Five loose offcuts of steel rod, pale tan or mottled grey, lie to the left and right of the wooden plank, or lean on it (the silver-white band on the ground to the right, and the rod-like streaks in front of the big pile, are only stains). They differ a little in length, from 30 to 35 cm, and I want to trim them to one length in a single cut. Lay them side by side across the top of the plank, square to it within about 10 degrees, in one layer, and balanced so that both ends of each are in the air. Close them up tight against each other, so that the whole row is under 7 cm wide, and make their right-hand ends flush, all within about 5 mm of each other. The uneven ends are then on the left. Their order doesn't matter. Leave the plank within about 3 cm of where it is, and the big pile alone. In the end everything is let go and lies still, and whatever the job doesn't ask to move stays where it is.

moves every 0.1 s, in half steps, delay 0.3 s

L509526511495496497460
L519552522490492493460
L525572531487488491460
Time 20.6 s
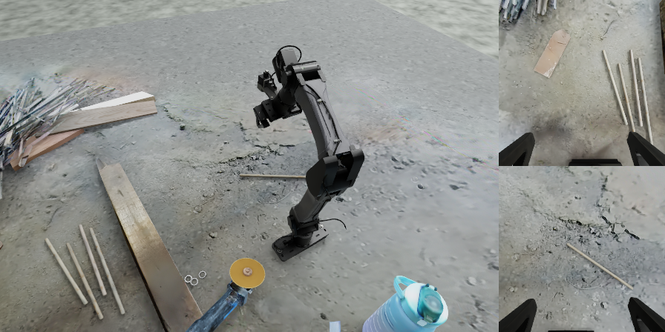C548 R517640428473587541584501554092 L328644312476590537586502551092

L524572533486484493475
L517570536487480494486
L516572537487478494500
L516576537486478493500
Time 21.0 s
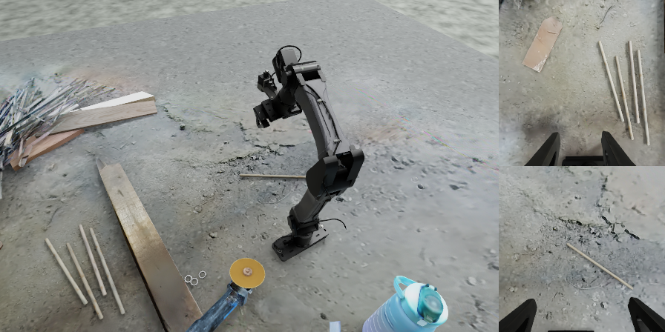C548 R517640428473587541584501554092 L334656317482594530585500552029

L516576537486478493500
L517576536487478494500
L518578534486480493500
L521578533487480491500
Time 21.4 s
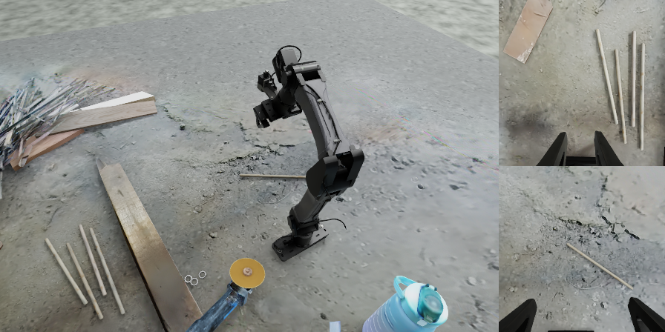C548 R517640428473587541584501554092 L338667322485597521582500557028

L521578536487480491500
L522578535487480491500
L525580534485480490500
L517554521490484493500
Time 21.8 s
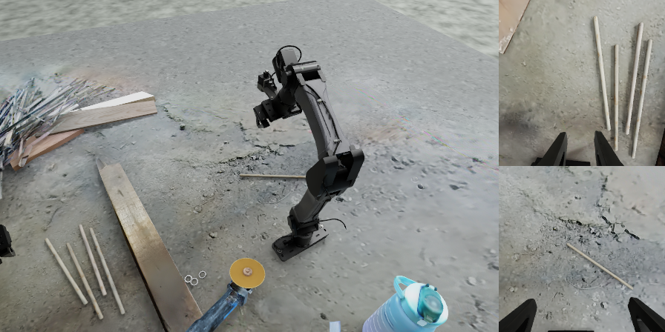C548 R517640428473587541584501554092 L342679328489599513578500563028

L518550517490486493500
L519546515491488492500
L523552516490490490500
L520544509488492492500
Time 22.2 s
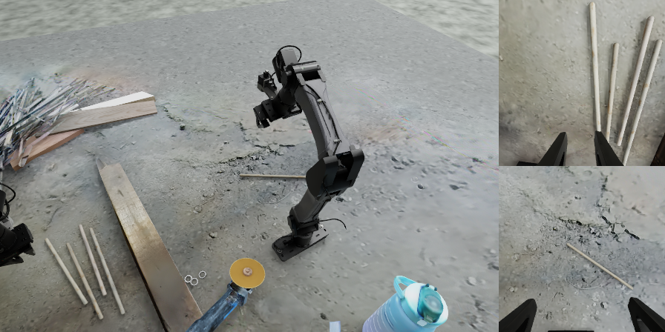C548 R517640428473587541584501554092 L344689333492599507573501568028

L519536504490492490500
L519530504491494492500
L519530504491494492500
L521530502491494492500
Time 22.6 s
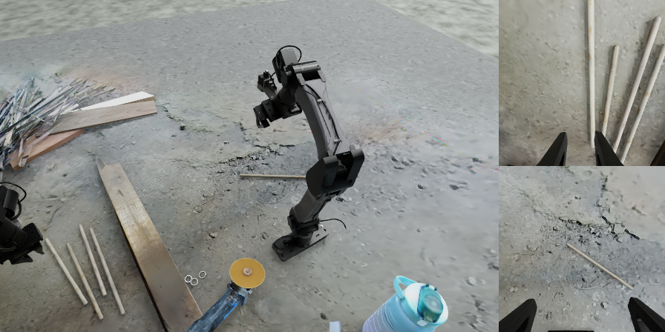C548 R517640428473587541584501554092 L346695336494600504571502571028

L521526502491496492500
L519526501491496492500
L520526499491496492500
L519524501491496492500
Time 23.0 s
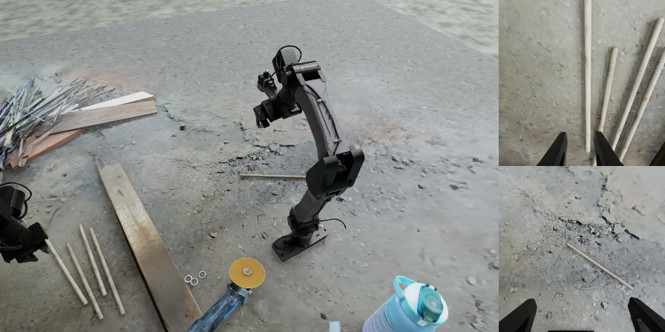C548 R517640428473587541584501554092 L347698338495600503569501572028

L517518497493496493500
L515514496493498493500
L513508495495498494500
L514508493495498494500
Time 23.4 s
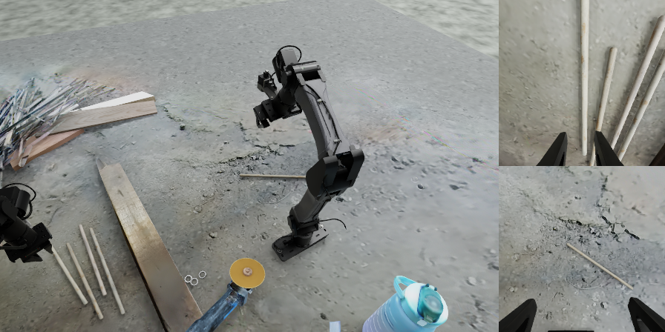C548 R517640428473587541584501554092 L348701339497600501568501573028

L513508492493500495500
L513508492492500494500
L511508491493500495500
L508504491493500495500
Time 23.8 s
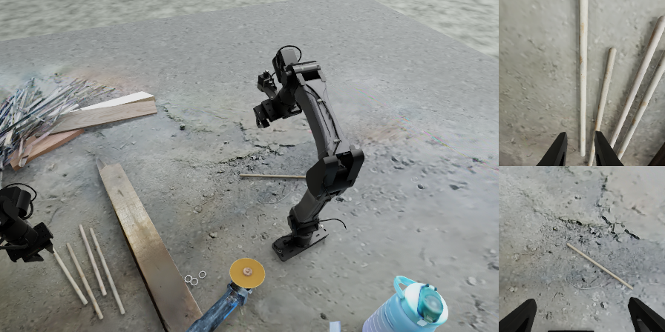C548 R517640428473587541584501554092 L348701339497600502568501574028

L507500490
L504498491
L503498492
L501498496
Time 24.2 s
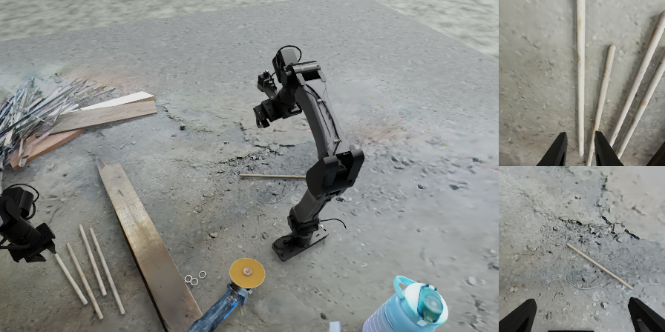C548 R517640428473587541584501554092 L349702339499600500568501574028

hold
hold
hold
L498498503
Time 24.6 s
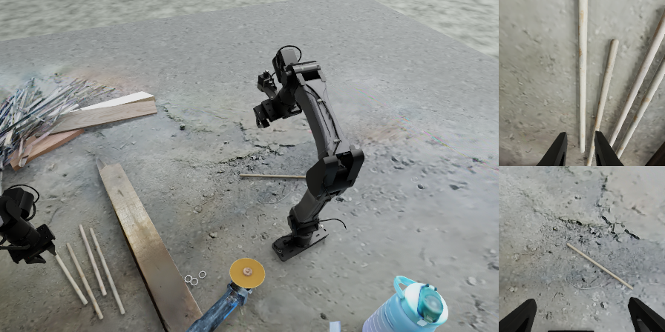C548 R517640428473587541584501554092 L350702338500600498568502574028

L498498503
L498498503
L499498504
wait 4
L501530498
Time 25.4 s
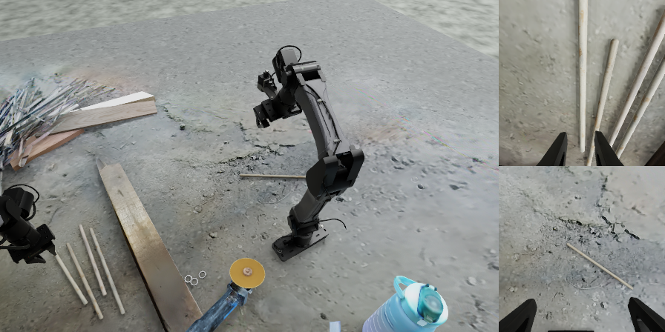C548 R517640428473587541584501554092 L350702338500600498568502574028

L504560498
L504574498
L504580498
L501568506
L502558508508498503500
L502548508508498503500
L500542507506498502500
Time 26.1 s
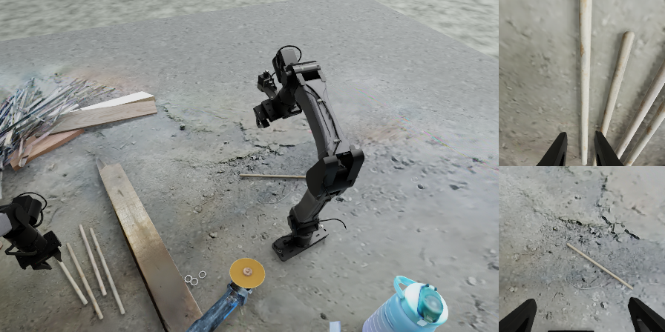C548 R517640428473587541584501554092 L350712336500600495568503573028

L498538506
L499536502
L498534499
L499532497
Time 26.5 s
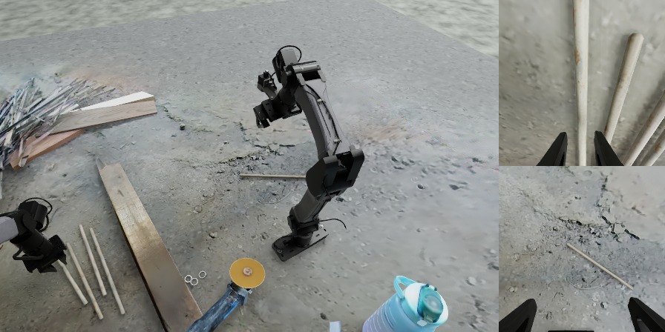C548 R517640428473587541584501554092 L351718337500600497568502573028

L499532497
L501532496
L501526496
L501520496
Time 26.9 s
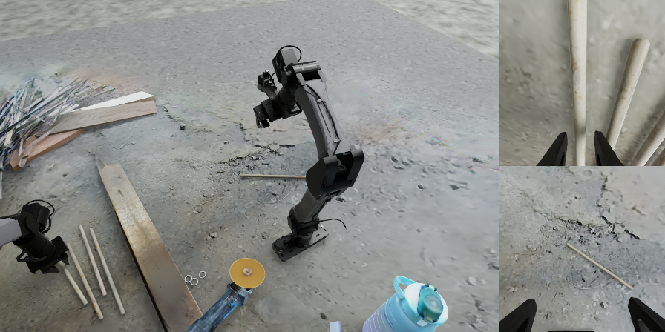C548 R517640428473587541584501554092 L351721338500600498568502573028

L501516496
L502514494
L503514492
L502512494
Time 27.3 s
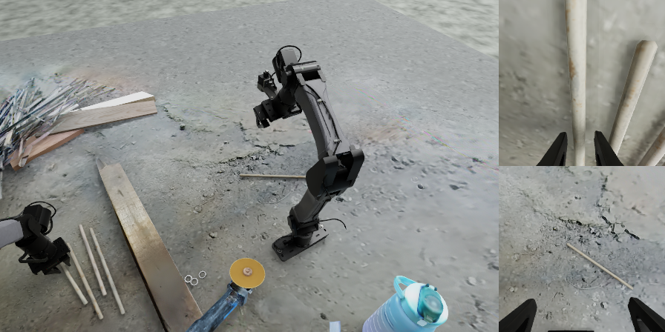C548 R517640428473587541584501554092 L350722338499600498568501573028

L500506500
hold
hold
hold
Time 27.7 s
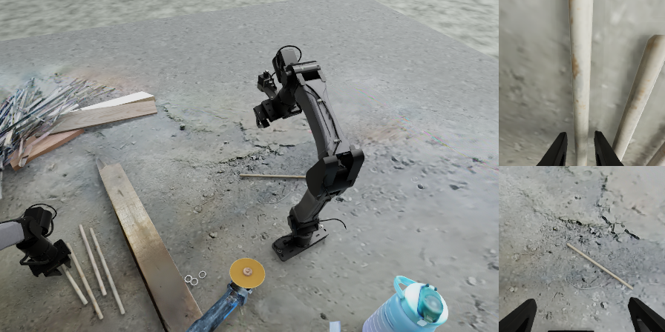C548 R517640428473587541584501554092 L351724337500600498568502574028

hold
hold
L499500497500500500472
L499500497500500500472
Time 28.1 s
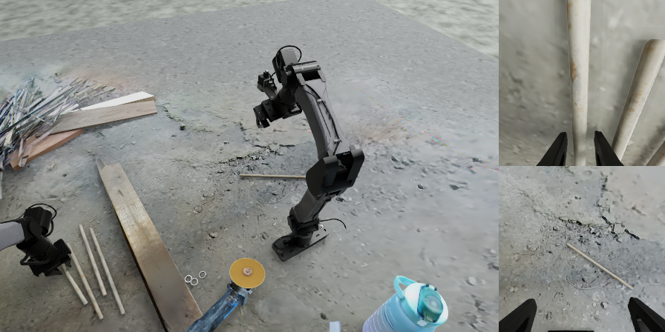C548 R517640428473587541584501554092 L351724338499600499567501574028

L501500498500500500488
L501500498500500500488
L501500498500500500488
L501470498
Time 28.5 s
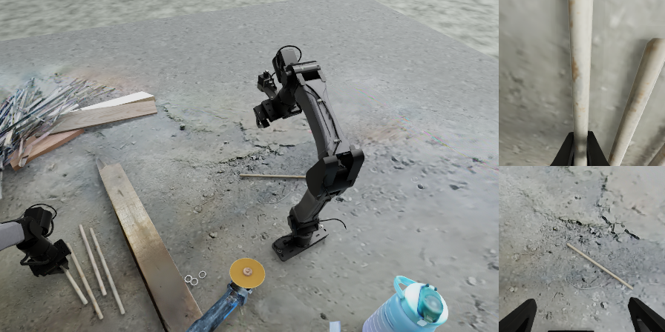C548 R517640428473587541584501554092 L351724337499600499567501574012

L501442498
L507416497500504500490
L512390496500508500490
L534384499504520501490
L550390500506530502490
L569412491506542502490
L578430485504548501490
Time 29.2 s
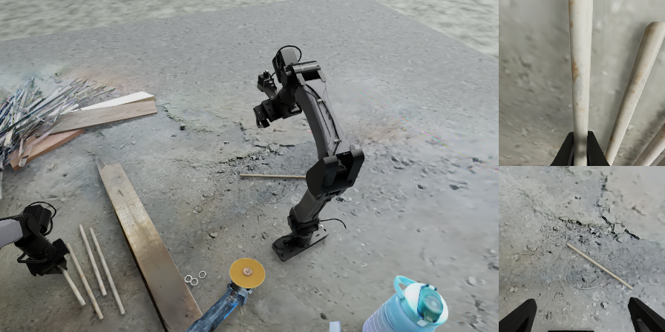C548 R517640428473587541584501554092 L353717336500600496569503572012

L577440482504550501490
L577448480503550499490
L576454474502552501490
L576456474503552499490
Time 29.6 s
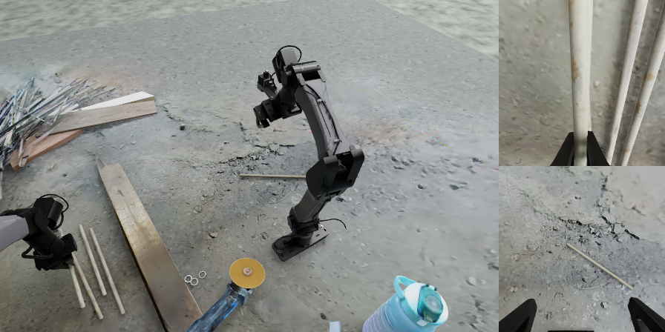C548 R517640428473587541584501554092 L367710335499600497585502553012

L576454474503552499490
L575452476503550499490
L576452477503550499490
L575452479504550501490
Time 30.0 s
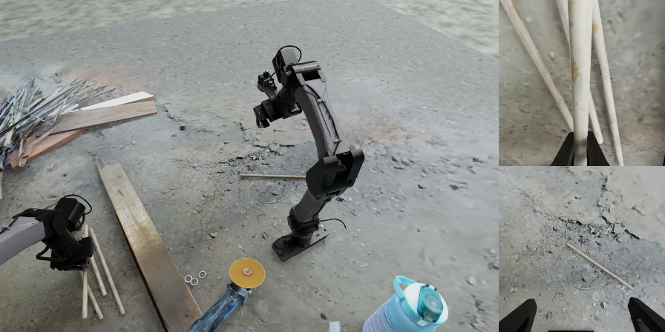C548 R517640428473587541584501554092 L379708332499600496595502532012

L576448481506550499490
L575444486507550497490
L576440491509550497490
L578438495509550497490
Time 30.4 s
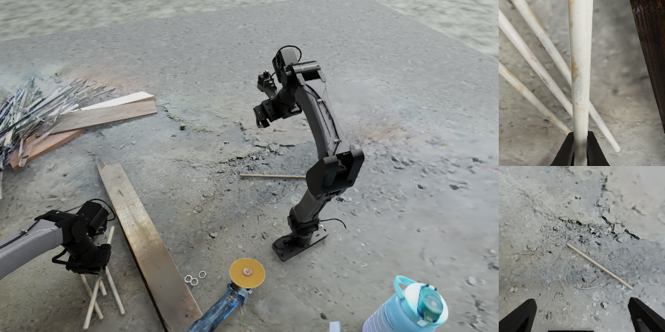C548 R517640428473587541584501554092 L393708328497600494600503506012

L578442495508552496490
L578446492507552497490
L576454491503552499490
L578460488502550501490
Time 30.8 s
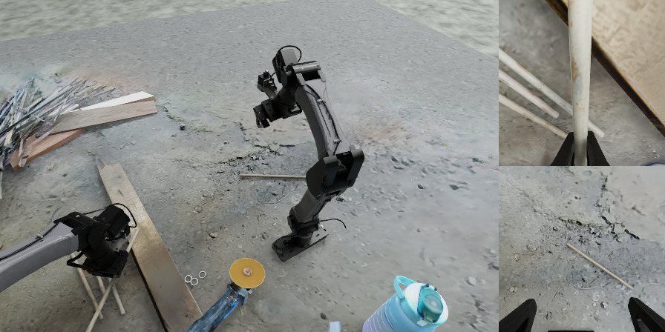C548 R517640428473587541584501554092 L406704325497600497598502481012

L577462490501550503490
L576462489502552501490
L574460490502552501490
L573460489502552501490
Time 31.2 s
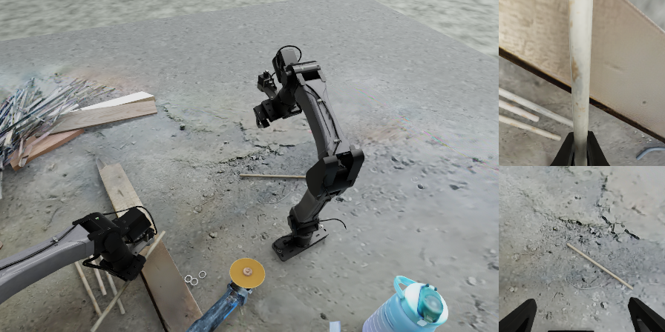C548 R517640428473587541584501554092 L420701323497600498590502456012

L548464494502538501490
L541470494502534501490
L535474495502532501490
L538476497502532501490
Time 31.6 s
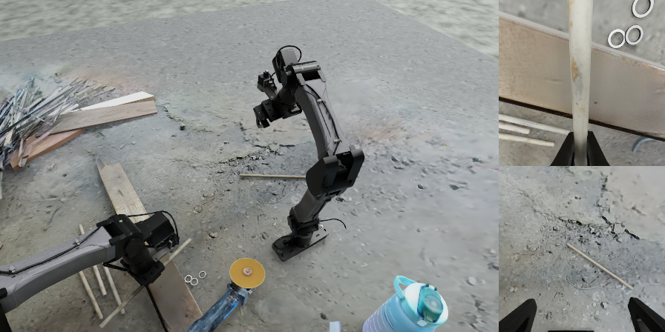C548 R517640428473587541584501554092 L433699321498600499577501436012

L533474498504526501490
L522482500504520501490
L512488503504516501490
L510492507504514501490
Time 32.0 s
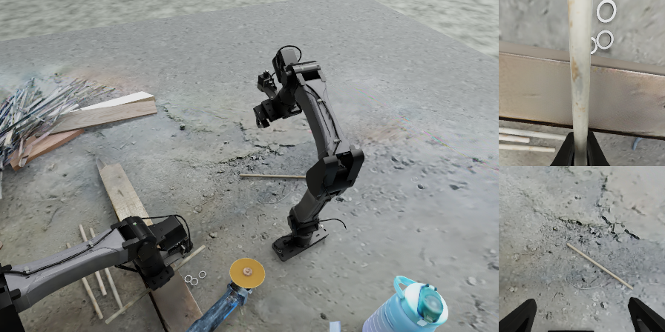C548 R517640428473587541584501554092 L439699319497600498568501426012

L512494508503512499490
L514494507504512498490
L518494510507512497490
L518496512507512497490
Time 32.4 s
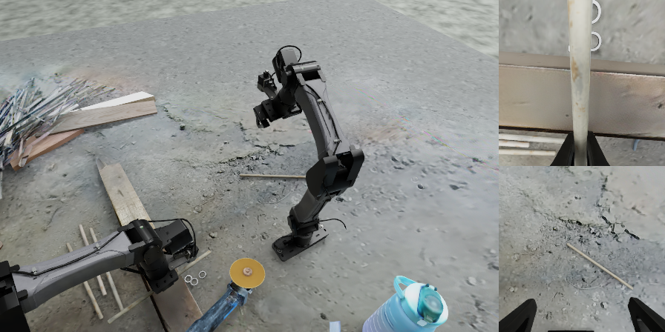C548 R517640428473587541584501554092 L440701318495600497564501423012

L517494511507512497490
L511492512507510497490
L508486513507508497490
L507484512507506497490
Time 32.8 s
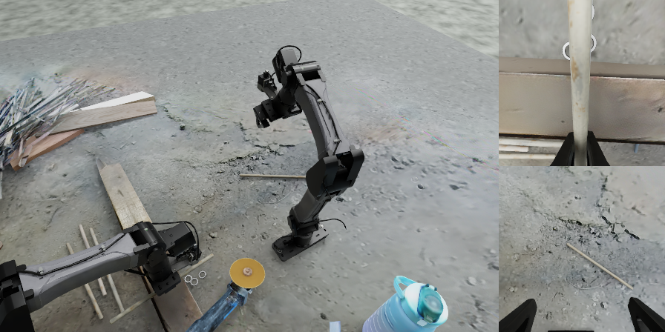C548 R517640428473587541584501554092 L442703317495600497562501421012

L505484511507506497490
L505484511507506497490
L505484511505506496490
L506484509505504496490
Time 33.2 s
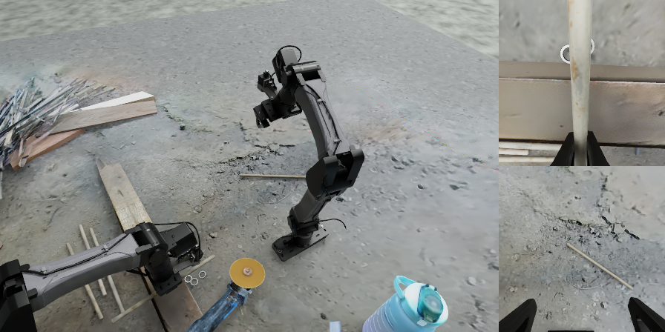C548 R517640428473587541584501554092 L442703318495600497561501421012

L506484509505502496490
L506484509
L504486508
L502490504
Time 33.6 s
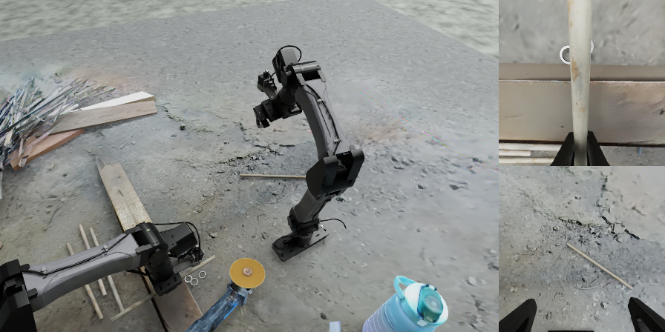C548 R517640428473587541584501554092 L442703318495600498559501419012

L499492502
L500494500
L500494500
L500494500
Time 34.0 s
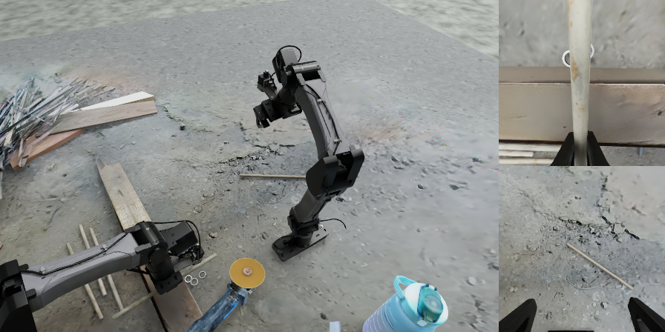C548 R517640428473587541584501554092 L443702319496600499559502419012

L500494500
L500494500
L500494500
L500494500
L500496500
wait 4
L500514500
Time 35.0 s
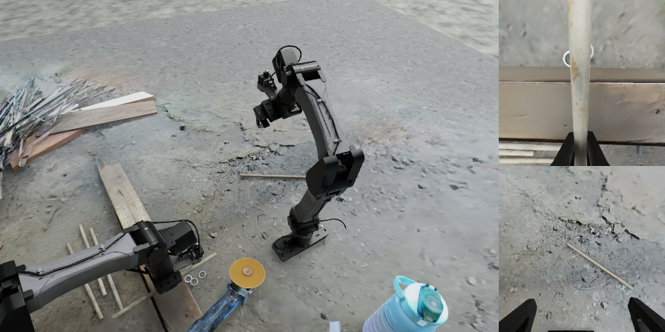C548 R517640428473587541584501554092 L443702319497600500559502419012

L500522500
L500526500
L497532498
L493536495
L492538494
L493534495
L493534495
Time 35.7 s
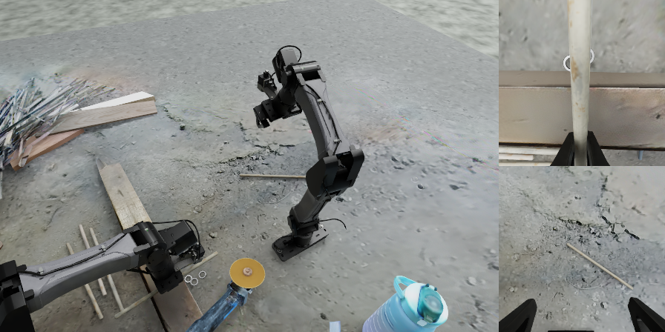C548 R517640428473587541584501554092 L444703320498600501559502419012

L493536495
L492536494497500505490
L492536494497500505490
L492532494497500505490
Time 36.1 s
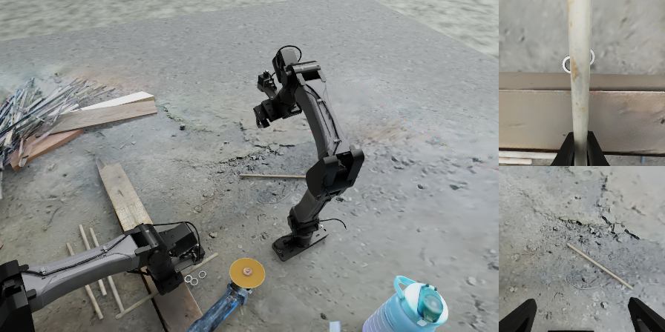C548 R517640428473587541584501554092 L444705320499600501559502419012

L492530494495500507490
L492528494495500507490
L492528494495500507490
L492528494495500507490
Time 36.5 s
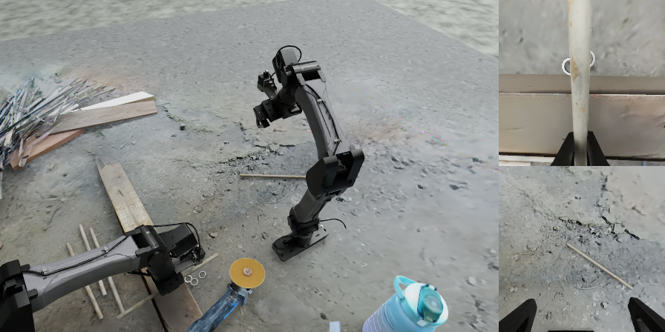C548 R517640428473587541584501554092 L444706320499600502559502419012

L492524494495500507490
L495520497
L497516498
L498508499
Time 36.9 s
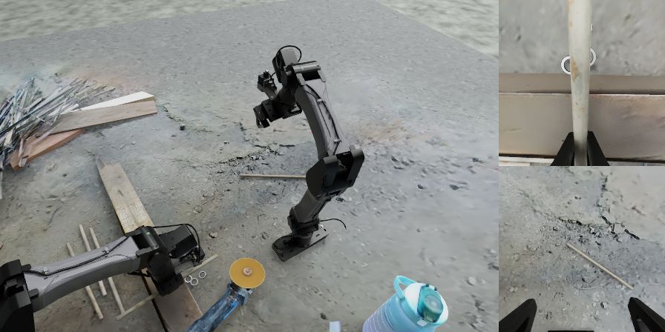C548 R517640428473587541584501554092 L443707319498600501559502419012

hold
hold
hold
L501500498500500500514
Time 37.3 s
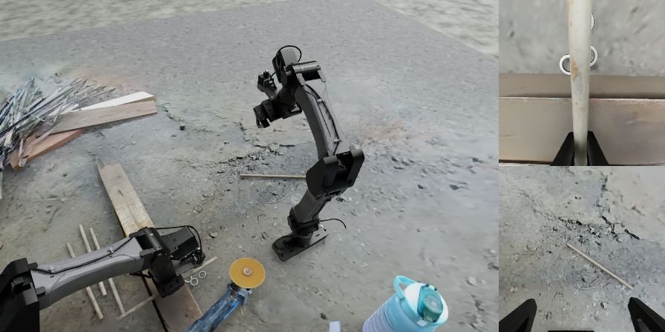C548 R517640428473587541584501554092 L443709319496600500559502419012

L501500498500500500506
L500500500
hold
hold
hold
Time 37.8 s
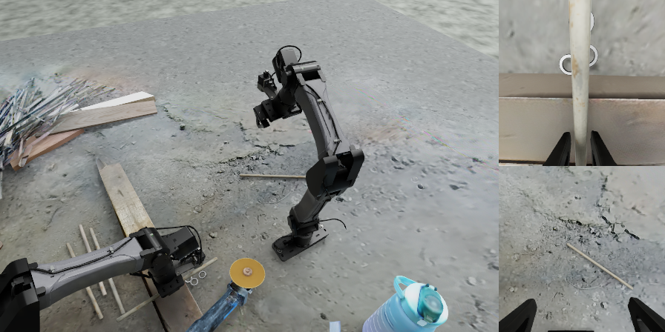C548 R517640428473587541584501554092 L443709319496600500559502419018

hold
L500484500
L500470500
L492446502500492500500
L481424504500486500500
L457434510500470500500
L437448510498458499500
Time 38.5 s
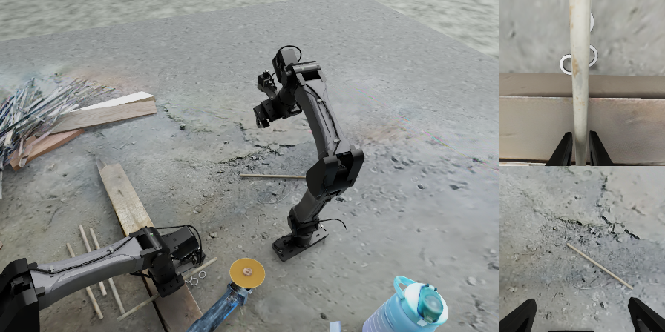C548 R517640428473587541584501554092 L443707319497600500559502419018

L422462519498448499500
L416476517498444499500
L418486510497444501500
L424488509498444499500
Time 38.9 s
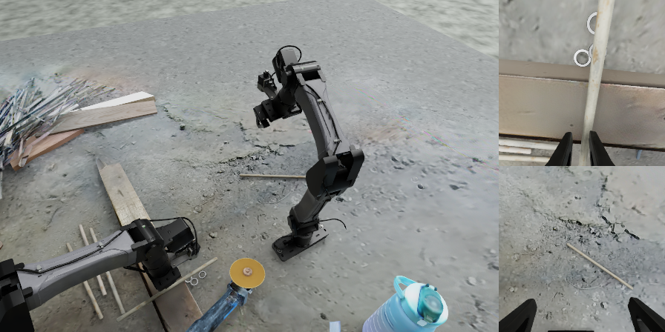C548 R517640428473587541584501554092 L438701322497600501570502429018

L429486515499442497500
L430484518501442496500
L432486519502442494500
L434486518503442495500
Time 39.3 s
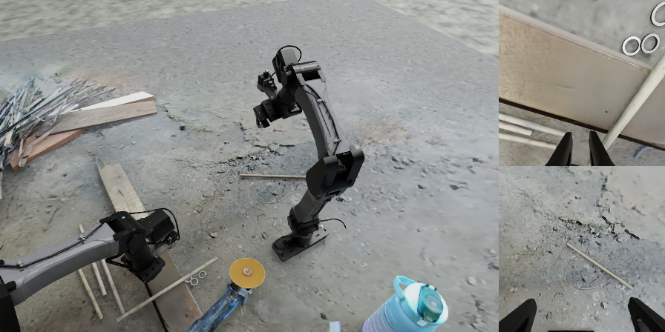C548 R517640428473587541584501554092 L426701325495600498587503451018

L436486519505444493500
L438488523505444493500
L437488522505444493500
L437490522505442493500
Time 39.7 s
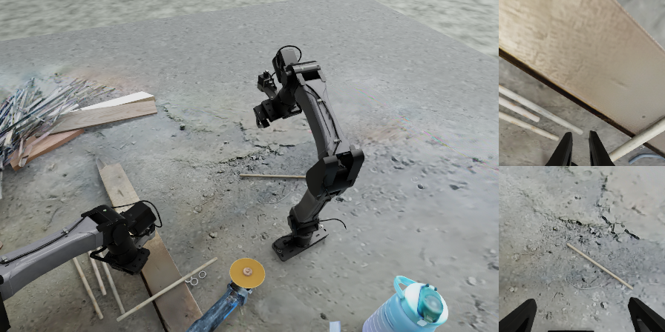C548 R517640428473587541584501554092 L415701328495600496597504477018

L438490520505444493500
L439488519506444495500
L439488519506444495500
L439488519506444495500
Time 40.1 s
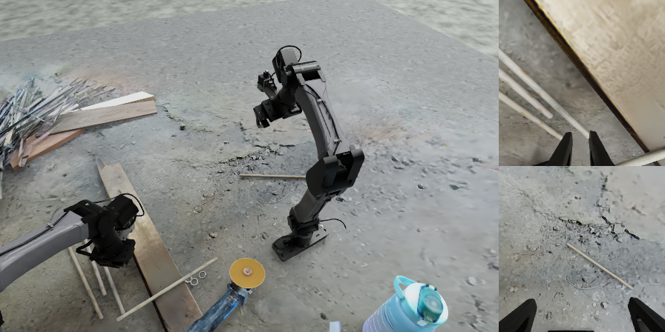C548 R517640428473587541584501554092 L404702332495600495600505504018

L459488513505458493500
L463488511505462493500
L467488509505464493500
L463490511505464493500
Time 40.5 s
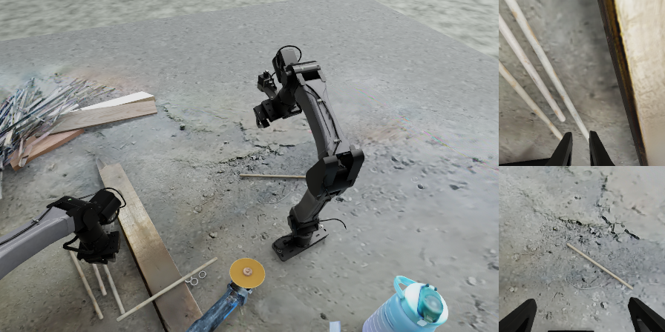C548 R517640428473587541584501554092 L394702336496600495595505530018

L474490509505472493500
L482490509505476493500
L486490507505480493500
L483490508505478493500
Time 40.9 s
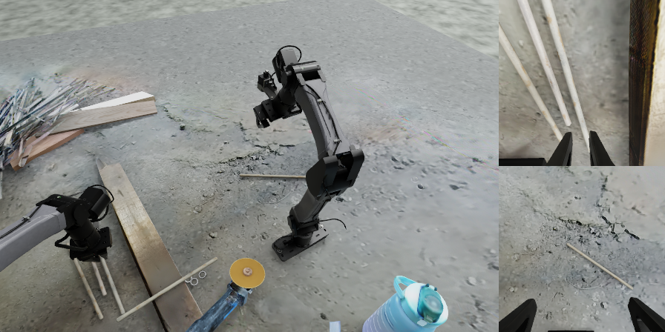C548 R517640428473587541584501554092 L389702338497600495590505544018

L482490509505478493500
L483490510505480493500
L485490512505480493500
L486490510505482493500
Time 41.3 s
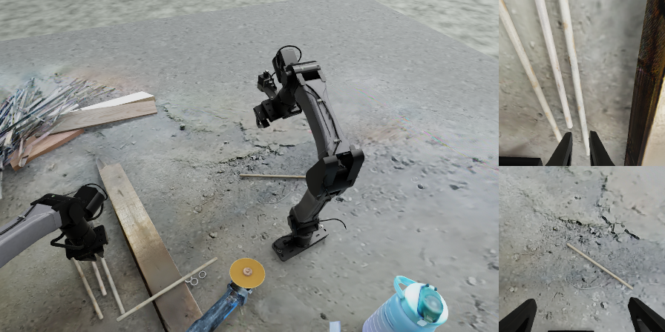C548 R517640428473587541584501554092 L386702338497600495586505551018

L492490509505486493500
L496490509505490493500
L502490508505492493500
L502490508505494493500
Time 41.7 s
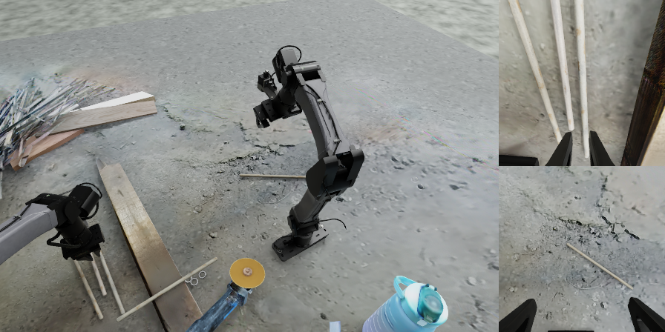C548 R517640428473587541584501554092 L384702339497600495582505557018

L502490508505494493500
L502490508505494493500
L502490508506496495500
L502490508505496496500
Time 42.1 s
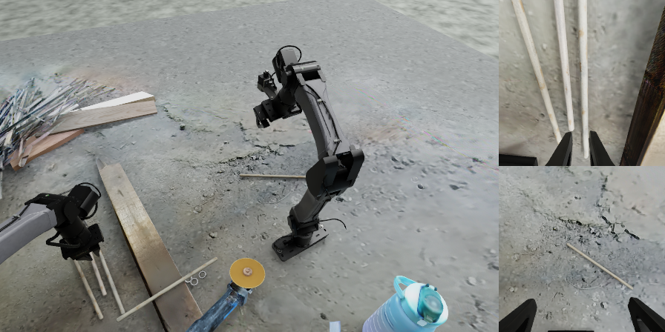C548 R517640428473587541584501554092 L384702339497600495581505558018

L503492507
L501492506
L501492503
L499494502
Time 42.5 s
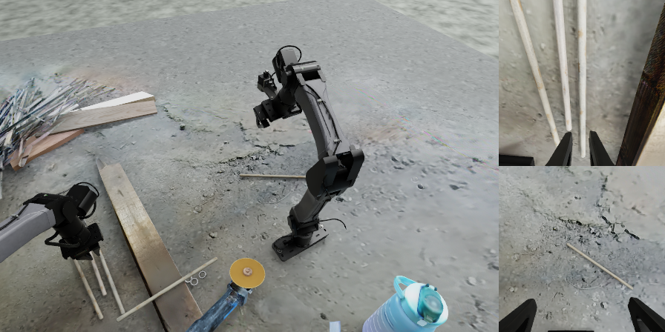C548 R517640428473587541584501554092 L384702339500600496580503560018

L499494502
L500496500
hold
hold
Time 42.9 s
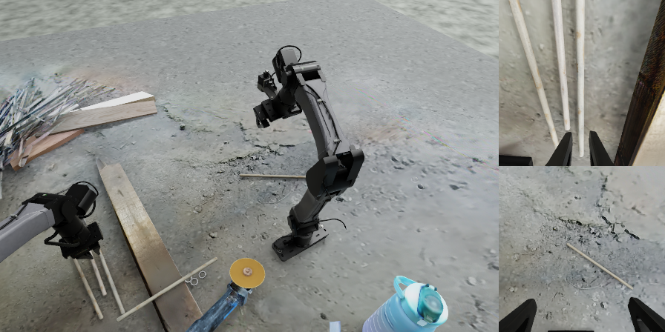C548 R517640428473587541584501554092 L384701340500600497580502560018

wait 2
L497530498
L497562498
L496576495
L497582491
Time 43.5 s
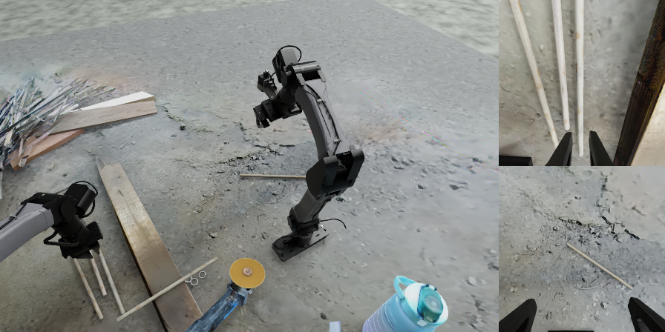C548 R517640428473587541584501554092 L384701340500600498580501560018

L498578496
L496580495
L496574492492500502500
L495568489492500502500
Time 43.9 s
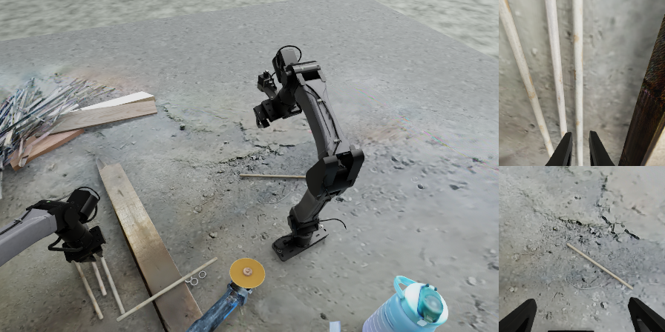C548 R517640428473587541584501554092 L384708340501600501580499560018

L496562488490500500500
L497560483490500500500
L498560482489502502500
L497558479487502501500
